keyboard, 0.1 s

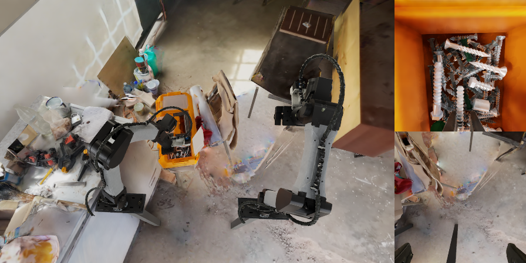R 325 676 416, 3 87 49, 100 -1 -4, 93. L -127 1015 432, 30 95 -1, 10 -4 -99, 15. Camera 1000, -1 88 47, 100 1 0

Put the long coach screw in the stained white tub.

L> f1 x1
